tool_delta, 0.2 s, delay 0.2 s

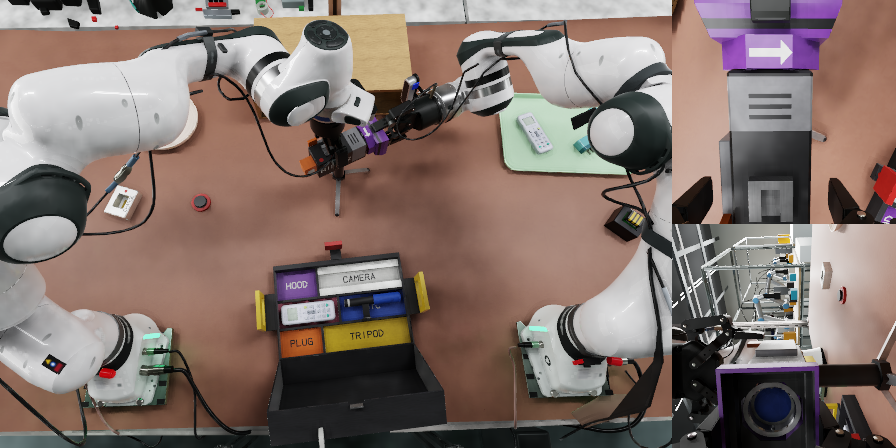R 89 856 524, -89 0 -46, 0 100 1, 69. L -21 840 471, -1 100 -2, 45 -2 -89, 90. Camera 1048, 0 94 33, 100 0 0

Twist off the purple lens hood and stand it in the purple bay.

R500500500500500500459 L508497508502502499460
